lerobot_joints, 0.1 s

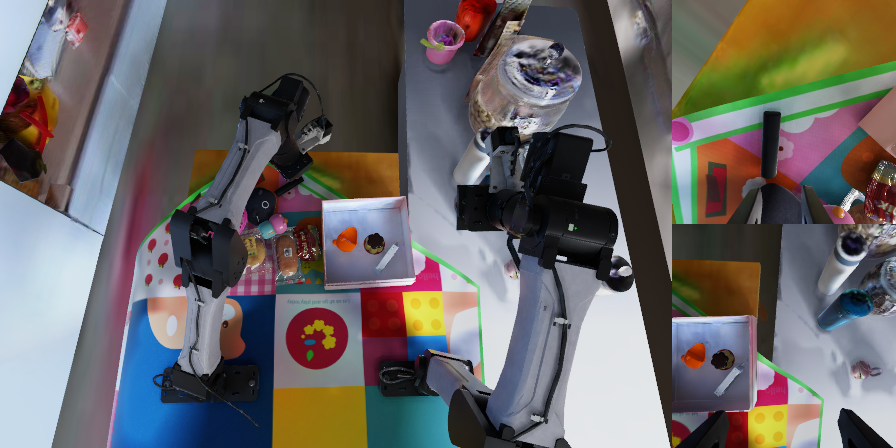R joints -14 77 99 -83 -6 -12, 281 -277 303, 49 0 -87, 0 -100 0, 71. L joints -20 135 132 -80 4 30, 449 50 102, 8 -9 -99, -77 -64 0, 26. Camera 43 -26 889, 33 -2 -94, -2 -100 1
{"right_j1.pos": -13.7, "right_j2.pos": 77.1, "right_j3.pos": 99.2, "right_j4.pos": -83.0, "right_j5.pos": -5.8, "right_j6.pos": -12.5, "right_grip.pos": 78, "left_j1.pos": -20.2, "left_j2.pos": 134.9, "left_j3.pos": 132.4, "left_j4.pos": -80.4, "left_j5.pos": 4.1, "left_j6.pos": 29.6, "left_grip.pos": 29}

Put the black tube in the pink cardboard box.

{"right_j1.pos": -13.7, "right_j2.pos": 77.1, "right_j3.pos": 99.2, "right_j4.pos": -83.0, "right_j5.pos": -5.8, "right_j6.pos": -12.5, "right_grip.pos": 78, "left_j1.pos": -19.3, "left_j2.pos": 134.0, "left_j3.pos": 128.1, "left_j4.pos": -76.5, "left_j5.pos": 5.7, "left_j6.pos": 34.4, "left_grip.pos": 29}
